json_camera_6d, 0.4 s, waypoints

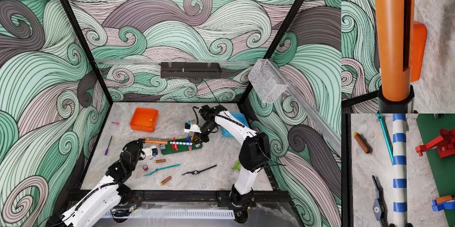R 134 170 806, -53 74 42, 6 -46 89, 11. L -178 166 812, 7 -43 90, -4 90 43, 26. Camera 887, 1 -65 -76
{"right": {"position": [0.134, 0.170, 0.806], "rotation": [-0.845, -0.496, -0.199, 0.060, -0.458, 0.887], "gripper": 0.011}, "left": {"position": [-0.178, 0.166, 0.812], "rotation": [0.997, 0.064, -0.045, -0.039, 0.902, 0.430], "gripper": 0.026}}

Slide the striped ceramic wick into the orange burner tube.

{"right": {"position": [0.136, 0.172, 0.805], "rotation": [-0.850, -0.492, -0.189, 0.059, -0.445, 0.893], "gripper": 0.000}, "left": {"position": [-0.178, 0.167, 0.812], "rotation": [0.998, 0.055, -0.044, -0.032, 0.905, 0.425], "gripper": 0.000}}
